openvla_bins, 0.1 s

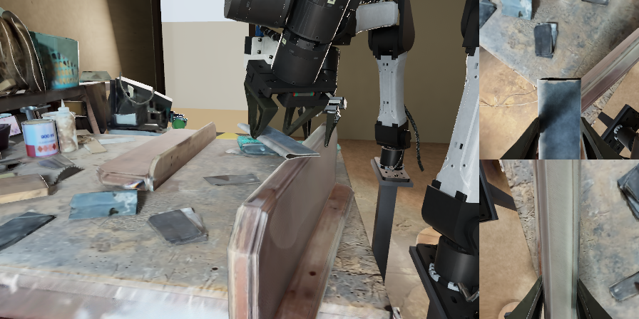R 162 -40 761, -9 100 1, -93 -9 36, 37. L 46 -43 505, -23 72 65, 89 -10 44, 51. Camera 354, 0 -96 -29

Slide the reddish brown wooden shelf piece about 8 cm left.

127 129 126 127 127 129 180 128 128 128 128 128 128 109
